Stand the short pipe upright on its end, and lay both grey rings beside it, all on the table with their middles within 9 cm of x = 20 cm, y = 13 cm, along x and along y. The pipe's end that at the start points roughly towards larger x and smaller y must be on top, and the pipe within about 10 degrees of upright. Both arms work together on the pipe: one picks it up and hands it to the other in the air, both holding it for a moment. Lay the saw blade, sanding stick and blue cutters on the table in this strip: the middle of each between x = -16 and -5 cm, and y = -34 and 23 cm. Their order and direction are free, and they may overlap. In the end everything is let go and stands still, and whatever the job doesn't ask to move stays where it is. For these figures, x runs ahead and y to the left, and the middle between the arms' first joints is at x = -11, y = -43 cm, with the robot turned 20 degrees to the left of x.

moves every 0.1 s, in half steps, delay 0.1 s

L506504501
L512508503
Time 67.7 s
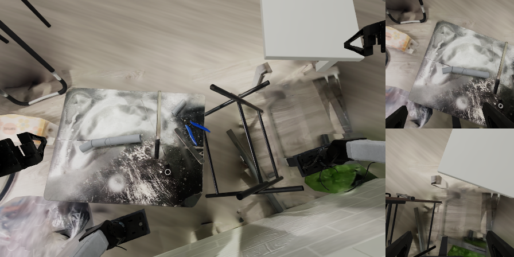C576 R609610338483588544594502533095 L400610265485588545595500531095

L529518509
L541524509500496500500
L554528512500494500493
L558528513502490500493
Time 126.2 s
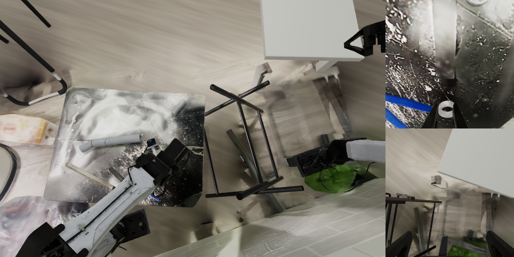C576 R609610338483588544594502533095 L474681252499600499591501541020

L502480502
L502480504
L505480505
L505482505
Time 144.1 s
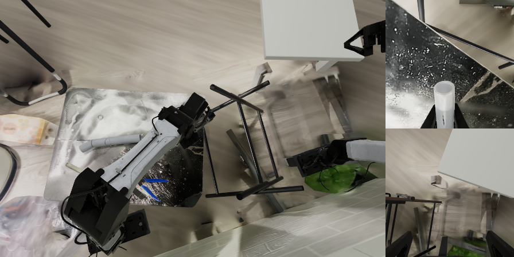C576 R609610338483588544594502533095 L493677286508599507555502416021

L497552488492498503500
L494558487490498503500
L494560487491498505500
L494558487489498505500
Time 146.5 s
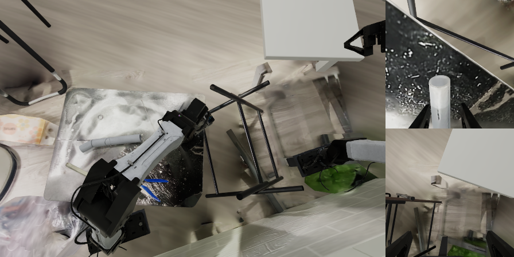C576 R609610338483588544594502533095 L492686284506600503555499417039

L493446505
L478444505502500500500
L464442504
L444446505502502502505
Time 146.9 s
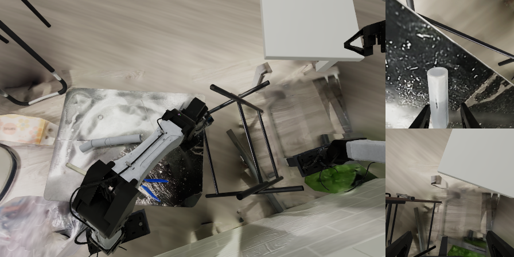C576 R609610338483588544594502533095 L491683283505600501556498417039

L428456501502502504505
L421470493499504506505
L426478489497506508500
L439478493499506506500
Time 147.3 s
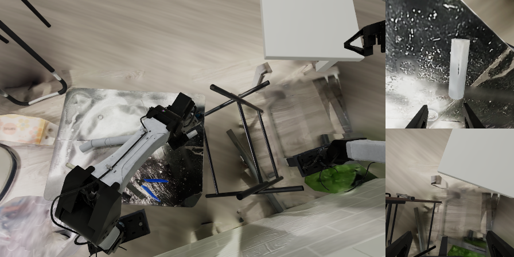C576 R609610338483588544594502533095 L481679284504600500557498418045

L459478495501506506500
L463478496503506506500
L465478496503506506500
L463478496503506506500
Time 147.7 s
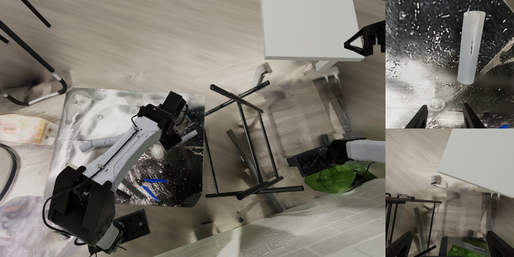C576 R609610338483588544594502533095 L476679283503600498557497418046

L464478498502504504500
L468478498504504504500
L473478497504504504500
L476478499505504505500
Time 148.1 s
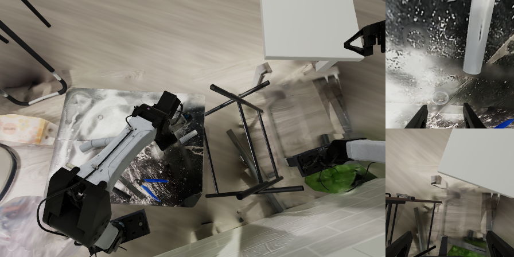C576 R609610338483588544594502533095 L472679283502600498556497418046

L474478501505504505500
L474480501502504504500
L478480499
L482480498502504504500
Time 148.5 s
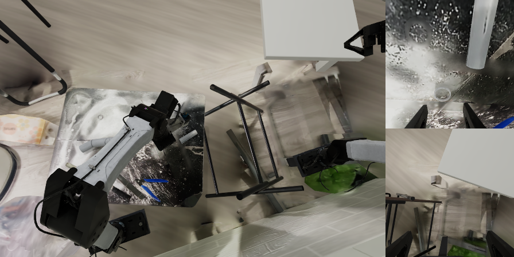C576 R609610338483588544594502533095 L470679283502600498556497417046

L486480498504504504500
L488480497504502504500
L488480497504502504500
L490482499
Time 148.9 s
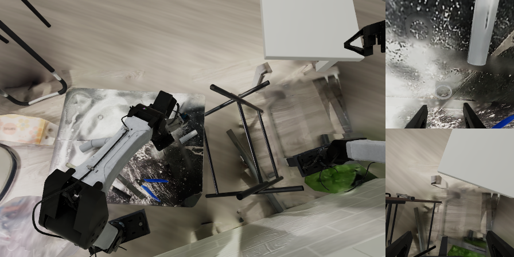C576 R609610338483588544594502533095 L470678283501600498556497417046

L492490499
L494498499
L496502498
hold
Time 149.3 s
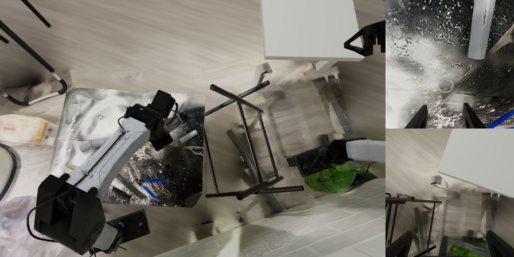C576 R609610338483588544594502533095 L469676283500600499555499417046

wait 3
L502512500
L502522500
L502540502
L505552507
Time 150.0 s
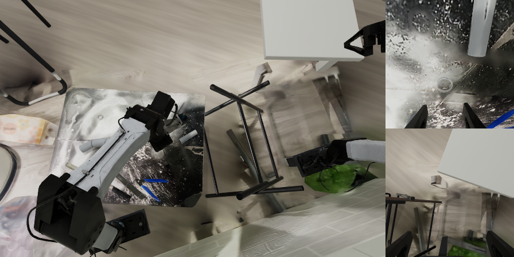C576 R609610338483588544594502533095 L468677282500600499555499417046

L505554511
L505554511
L505544511
L505534511
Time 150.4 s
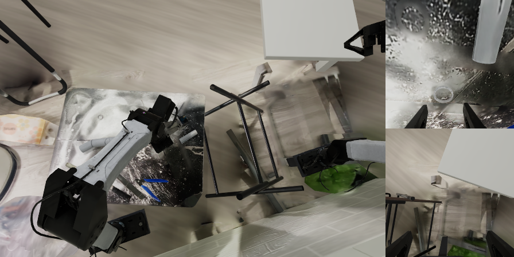C576 R609610338483588544594502533095 L468682282500600499555499417046

L505526509
L503522508
L502522504
L502520502
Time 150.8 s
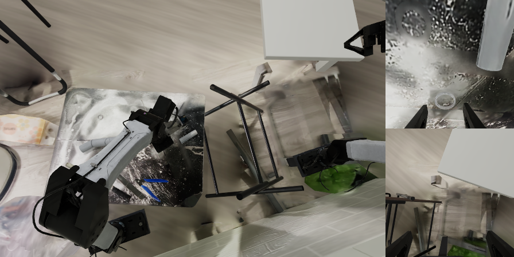C576 R609610338483588544594502533095 L468684283500600500555500417046

L502520502498500500494
L502520502498500500494
L500518502498500500488
L500510502498500500488
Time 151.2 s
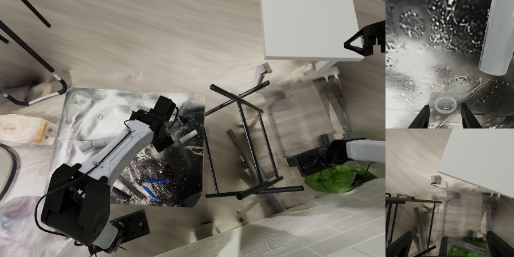C576 R609610338483588544594502533095 L468685283500600500555500417039

L500504500500500500488
L502504498498500500488
L502504496498500500488
L502504496498500500488
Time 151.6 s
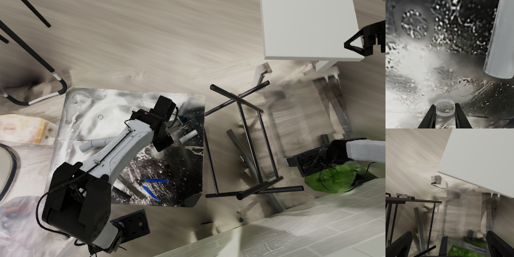C576 R609610338483588544594502533095 L468686283500600500555500417025

L502504496498500500494
L502504496498500500494
L502498498498500500494
L502492498498500500504
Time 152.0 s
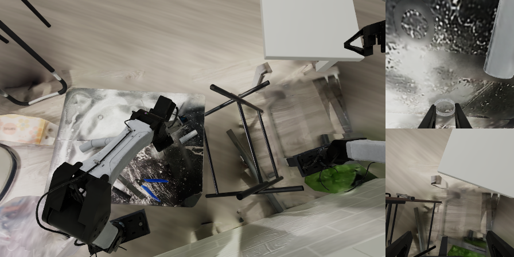C576 R609610338483588544594502533095 L468686283500600500555500417025

L502476498
L502462498
L502452498
L502444504
L505450507
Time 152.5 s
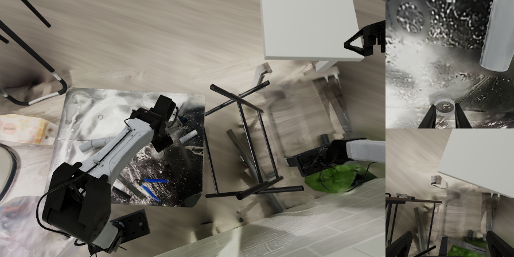C576 R609610338483588544594502533095 L468684282498600497555499417025

L505456507
L505460509508500497500
L505462509508500497500
L505462511507500495500
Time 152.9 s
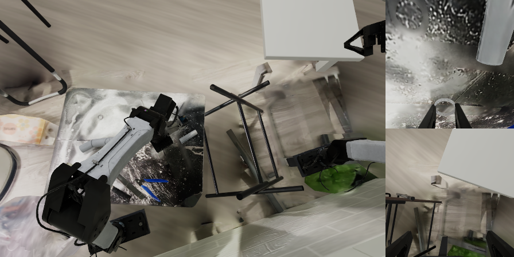C576 R609610338483588544594502533095 L467683282498600495555497417025

L506462513509500495500
L508464513509500495500
L507472509508500497500
L505484505
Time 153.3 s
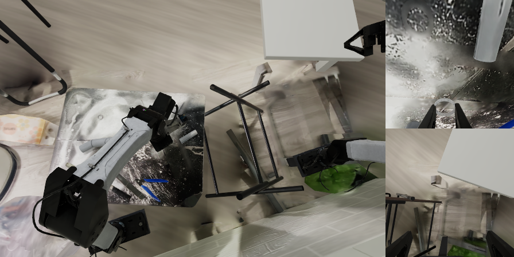C576 R609610338483588544594502533095 L468680283499600498555499417025

hold
L500504498
L500504498
L500504500
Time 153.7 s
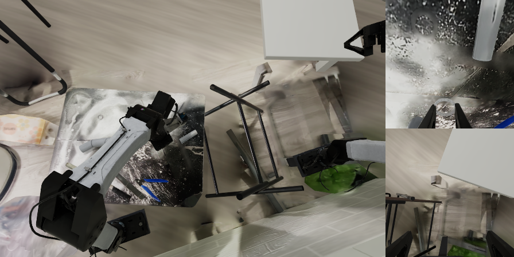C576 R609610338483588544594502533095 L468678283499600499555500417025

L500504500
L500504500
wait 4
R495504495500498500500 L495504505
R489506491500494498500 L487504510
R475516479500488498500 L472502521500498500500
R462522468502482496500 L459502531500496500500
R450526456503476494500 L441502543
R446526452505474493500 L431506546496496500500
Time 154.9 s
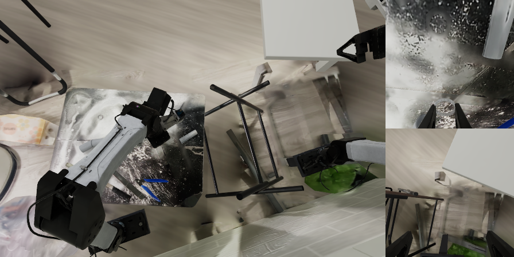C576 R605613334481589541592501540095 L465677287500600501558501418025

R444530452505472493500 L427508545494498501500
R444532454503474494500 L426508541494498501500
R444534456503476494500 L426508537
R443534458503476494500 L428508535494500501500
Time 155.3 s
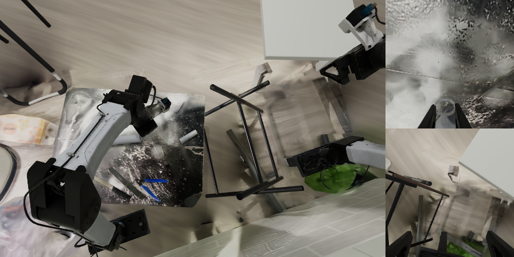C576 R594619325477590537583499556095 L453676295500600502562501422025

R445534458505476495500 L425510533
R445534458505478495500 L423510531494500501500
R445532458505478495500 L423510529494500501500
R443532458505478495500 L423510527494500501500
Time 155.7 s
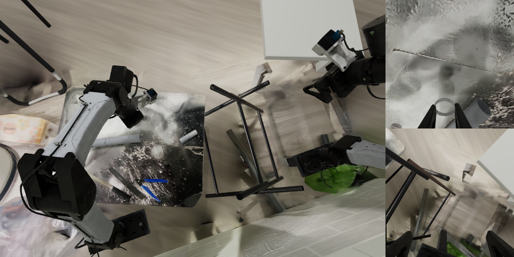C576 R584625316474591532571496570095 L441676303500600502565501424025

R443532460505478495500 L422512525494500501500
R445534458505480495500 L420514524494500499500
R443534458504480496500 L418514522492500499500
R443536460504480496500 L418514520492500499500
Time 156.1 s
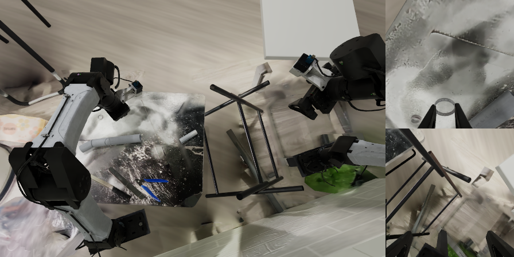C576 R573632306471592527556493582095 L427676310500600502568502427025

R441538461504480496500 L420514518492500499500
R439542461503478494500 L421516511492500499500
R439542459503478494500 L421516509492500499500
R437542459504478496500 L420518507492498499500
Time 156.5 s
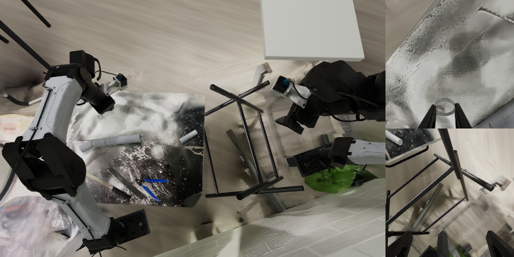C576 R565637299471593523544492589095 L415676314499600502570502429025

R439542459504476496500 L430526504492500499500
R437540457502476496500 L440532501492500497500
R437540457502476496500 L459544495492502497500
R436542455504474496500 L473550493492504497500
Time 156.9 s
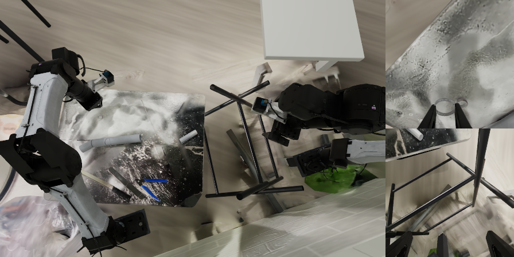C576 R555644291471594518529491595095 L404677317499600502572502431025

R435540457504472496500 L487550491494504497500
R433540460504472496500 L493548495496504498500
R426538471504470496495 L496542496
R419530479502468498495 L495540495
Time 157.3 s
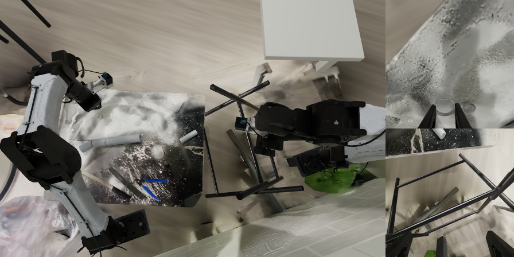C576 R546652283474596513515490598094 L402681317500600501572501431025

R410524491502468500491 L495534493496502498521
R407524495500466500493 L497532490494502499521
R407526499500464500490 L497530488494502499514
R409530499500462498493 L497528490494502499500
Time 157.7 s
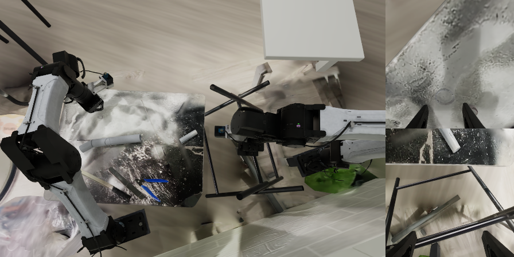C576 R533657282475596510501489599082 L402682317499600502572501430045

R412530502500462498490 L497528490494502499500
R412532502500462496493 L497526490494502499500
R414532502500460496490 L497518492
R418534504499462494493 L496506496
